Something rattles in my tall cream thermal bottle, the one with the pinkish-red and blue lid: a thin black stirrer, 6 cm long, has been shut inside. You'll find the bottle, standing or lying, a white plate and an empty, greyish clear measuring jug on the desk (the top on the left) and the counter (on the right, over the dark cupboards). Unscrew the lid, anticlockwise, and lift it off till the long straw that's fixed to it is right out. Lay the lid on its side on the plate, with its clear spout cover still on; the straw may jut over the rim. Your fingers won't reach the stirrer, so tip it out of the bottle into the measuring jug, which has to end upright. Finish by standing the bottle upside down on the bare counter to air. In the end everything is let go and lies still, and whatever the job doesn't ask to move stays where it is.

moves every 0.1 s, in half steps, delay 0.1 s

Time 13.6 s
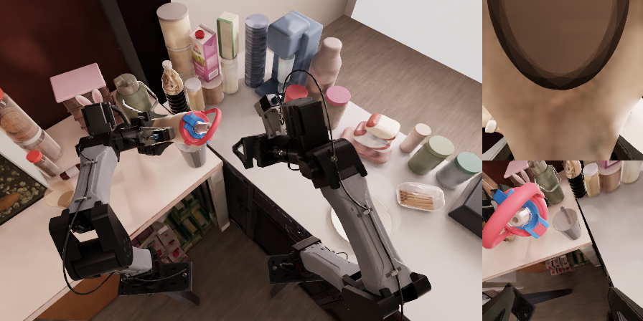C558 R505639347440562551579537549092 L450662376569542559516571431075

R466548528491506493500
R469542526491510491500
R467530522493512489500
R466498518497514490500
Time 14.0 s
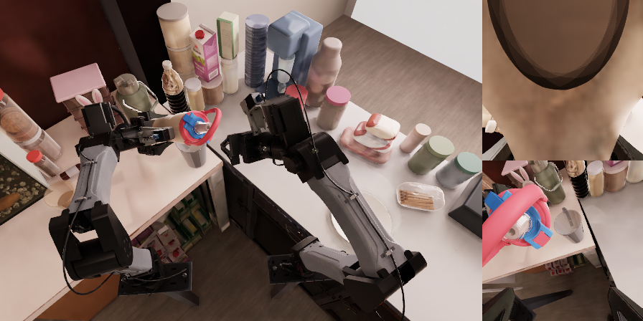C558 R497644350443566549581535547092 L450662376569542559516571431075

R466464518501516490500
R463430522505518493500
R461420525505518493500
R453432537505518493500
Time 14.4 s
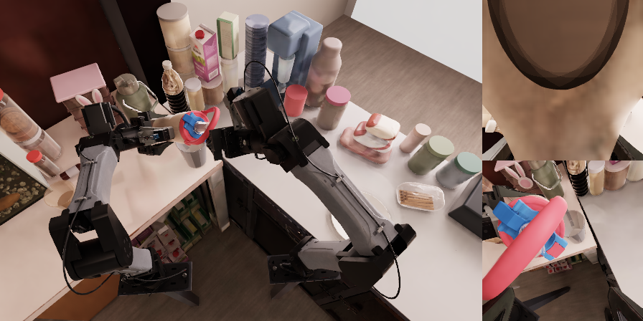C558 R489638351449570550584530544092 L450662376569542559516571431075

R446444548505516495500
R467466538504514499500
R465482540504510500500
R458488543502508500500
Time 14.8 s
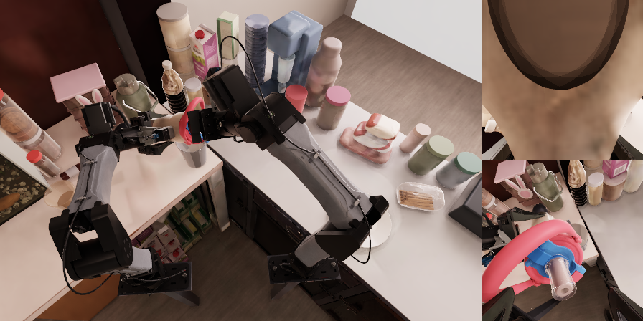C558 R481632358453570553587528540092 L450662376569542559516571431075

R448498546
R450512542
R464514530
R475502521
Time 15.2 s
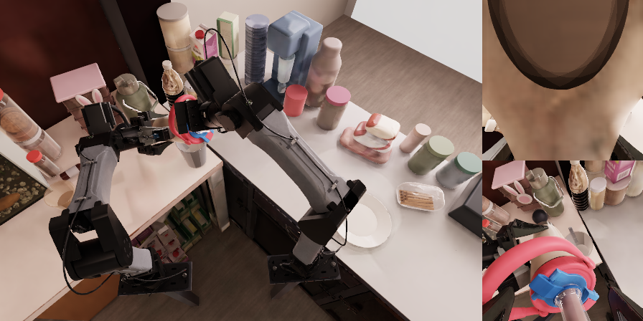C558 R472634364455571553588527539092 L450662376569542559516571431075

R489494511
R495490507
R508494499502492512500
R519496494501480524500
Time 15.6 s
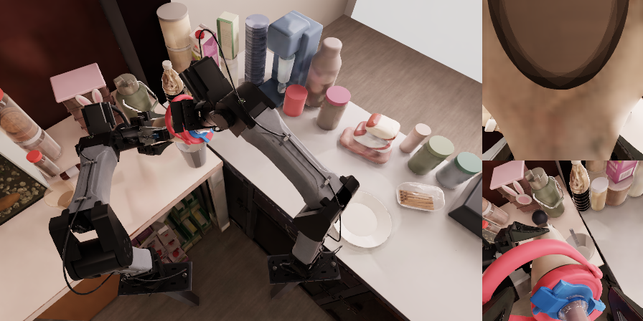C558 R470634366453569555588528539092 L450662376569542559516571431075

R533506478494470530500
R540502467494464532500
R525498465495468524500
R515502464495466522500
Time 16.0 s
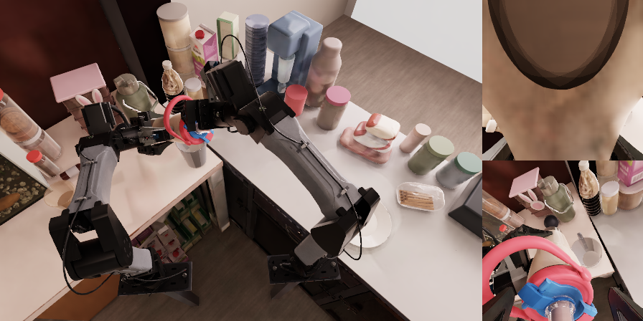C558 R476635365438561549578542547092 L450662376569542559515571431075

R512506469496468520500
R518510472496470520500
R513502473498476516500
R511498473498478514500
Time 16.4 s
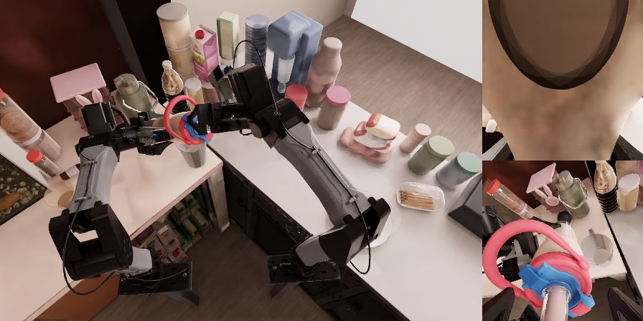C558 R478636363427556540568551553092 L450662376569542559515571431075

R513496475498478514500
R517500478500478516500
R517500476500478518500
R513500473500480516500
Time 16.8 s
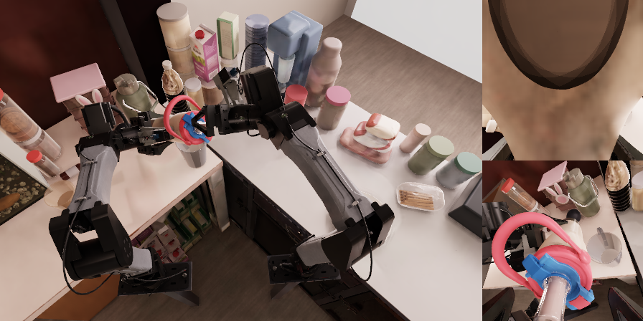C558 R480637362421551534560556557092 L450662376569542559515571431075

R509496477501484510500
R506496481501488506500
R506496487501492504500
R507498489502494502500
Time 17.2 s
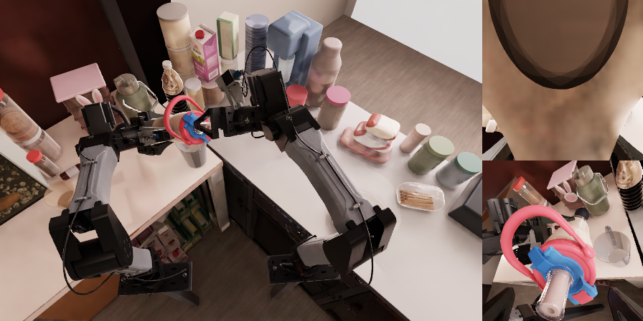C558 R480636360417547530555559559092 L450662376569542559515571431075

R507500491
R509500491
R507500493
R505498495
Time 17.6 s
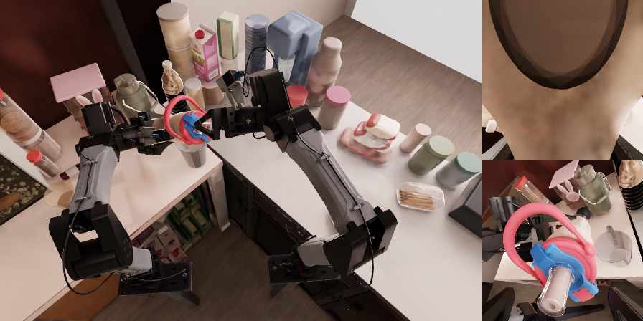C558 R481636360416547529554559560092 L450662376569542559516571431075

hold
hold
hold
hold
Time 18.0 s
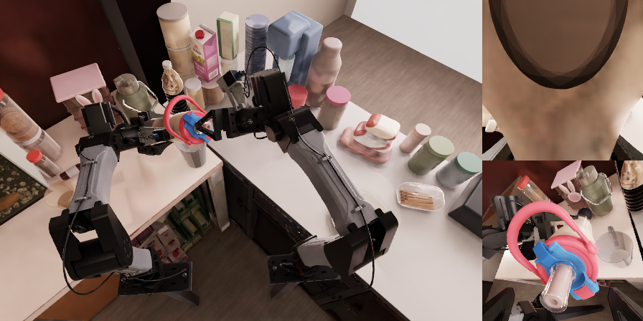C558 R481636359416546528553559561092 L450662376569542559516571431075

R491512507498504498500
R482522512500506498500
R475526519500506498500
R473528519497506496500
